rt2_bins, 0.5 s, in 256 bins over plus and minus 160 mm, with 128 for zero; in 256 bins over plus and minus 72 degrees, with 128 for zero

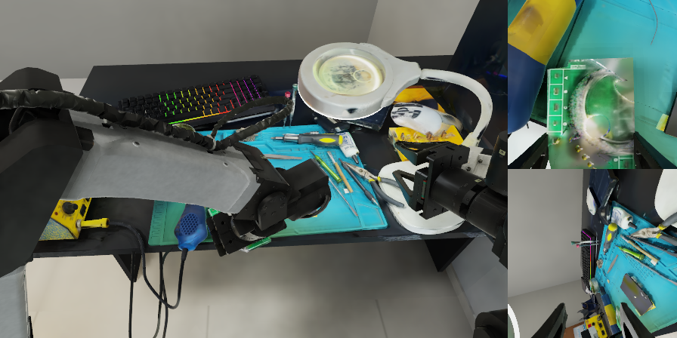R 278 -241 158, 88 33 -35, -33 -12 -94, 51. L 242 24 30, 45 17 -88, 41 -91 4, 76. Camera -84 10 551, 67 -2 -74, -4 -100 0

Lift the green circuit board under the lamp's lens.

0 128 128 128 128 128 128 112 128 128 127 128 128 129 64
